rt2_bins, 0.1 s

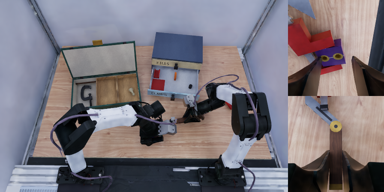R 259 -168 48, -16 82 -54, 98 17 -4, 20. L 159 4 43, -10 -37 -92, -99 1 10, 51. Camera -176 13 974, 52 2 -85, 1 -100 -1

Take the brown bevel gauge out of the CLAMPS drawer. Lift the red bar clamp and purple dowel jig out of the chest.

0 128 126 128 128 127 128 235 128 128 128 128 128 128 106
